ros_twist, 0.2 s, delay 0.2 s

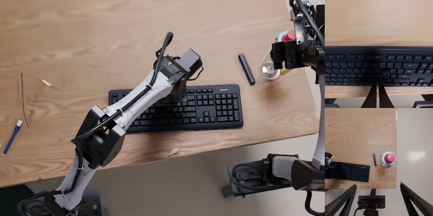R 275 -358 311, 47 -1 -88, 0 -100 1, 92. L 280 -46 55, 3 2 -100, -11 -99 -3, 2. Camera -75 27 1185, 28 -4 -96, -17 -99 0

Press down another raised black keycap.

right_twist: {linear: {x: 0.000, y: 0.000, z: 0.000}, angular: {x: 0.00, y: 0.00, z: 0.00}}
right_gripper: {position: 0.092}
left_twist: {linear: {x: -0.001, y: -0.035, z: -0.031}, angular: {x: -0.02, y: -0.01, z: 0.00}}
left_gripper: {position: 0.002}
